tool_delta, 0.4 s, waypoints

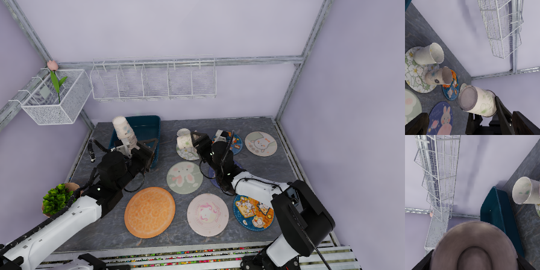R -28 590 488, -55 12 82, 24 97 2, 70. L -187 565 424, 44 19 88, 31 -95 4, 84. Camera 818, 0 76 66, 100 0 0

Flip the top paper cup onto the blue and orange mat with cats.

R568542525472491436493 L558491480534493557500
